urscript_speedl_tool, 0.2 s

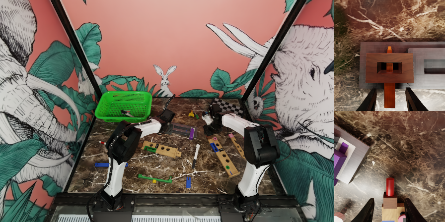R 276 824 510, -6 97 23, 94 -2 33, 43. L 0 839 546, 11 87 48, 97 1 -23, 42. Camera 879, 1 77 64, 100 -1 0

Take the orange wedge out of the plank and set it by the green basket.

speedl(in_tool([0.000, 0.000, 0.000, 0.00, 0.00, 0.00]), a=5) # right
rq_move(137) # right
speedl(in_tool([0.000, 0.000, 0.000, 0.00, 0.00, 0.00]), a=5) # left
rq_move(140) # left
